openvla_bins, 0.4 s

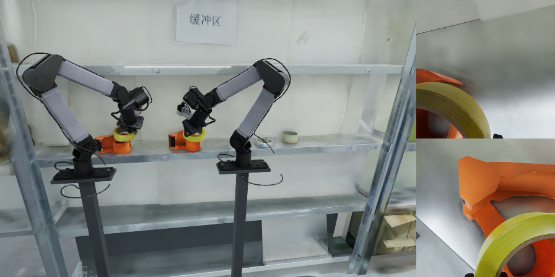R -95 -23 1083, -45 53 72, 66 -34 67, 19. L -348 -30 1084, -8 55 83, 99 15 0, 15. Camera 435, 0 -94 -33

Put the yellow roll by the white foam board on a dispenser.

127 127 127 129 127 129 0 128 128 128 128 128 129 0
